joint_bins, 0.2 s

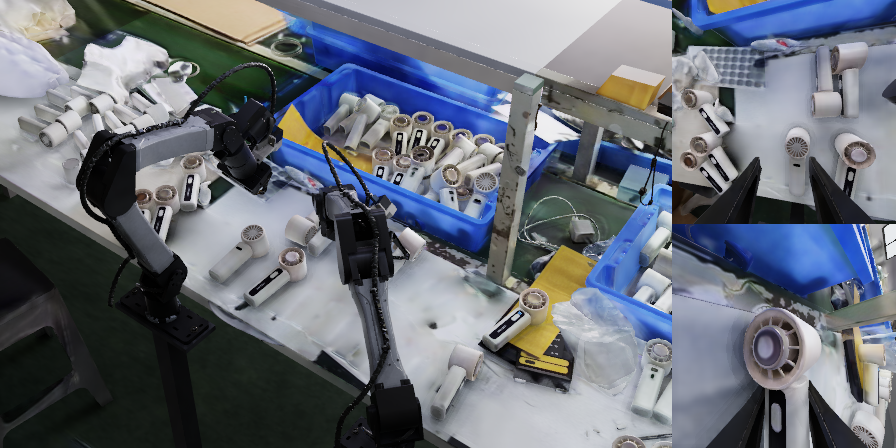R joints 49 151 127 -69 53 39, 421 -4 37, 59 -54 -60, -4 -76 65, 40. L joints -7 70 59 -52 -13 -2, 292 292 176, 46 17 -87, 2 -98 -18, 50. Camera -778 -762 1313, 61 47 -64, 61 -79 0

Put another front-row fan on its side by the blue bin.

128 128 128 128 128 128 82 128 128 128 128 128 128 134
